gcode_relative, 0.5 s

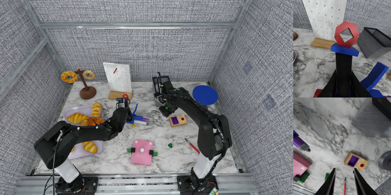R 358 -168 132, 25 7 -97, 62 -77 11, 41. L 389 73 127, 90 -14 -41, -7 -98 18, 25. Camera -128 -44 878, 63 -1 -78, -1 -100 0

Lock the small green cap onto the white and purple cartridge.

T1 G91 G1 X-61.5 Y-0.6 Z-30.3 A-4.5 B8.3 C7.3 S41.9
T2 G91 G1 X0.0 Y0.0 Z0.0 A0.0 B0.0 C0.0 S0.0
